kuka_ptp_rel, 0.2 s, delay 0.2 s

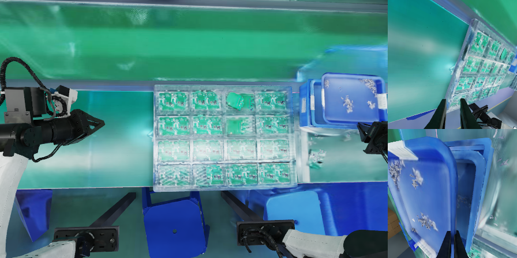R joints -46 110 89 -43 -24 53, 369 -594 146, 57 -1 -82, -82 4 -57, 4. L joints 2 101 84 -60 33 -24, 373 229 168, 20 -54 -82, 30 -76 57, 17. Camera 295 -2 816, 10 -7 -99, -1 -100 7

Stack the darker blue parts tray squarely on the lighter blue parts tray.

R: PTP_REL {A1 0.01, A2 -0.06, A3 -1.44, A4 1.53, A5 0.00, A6 0.03}
R: GRIP(0.0)
L: GRIP(17.7)
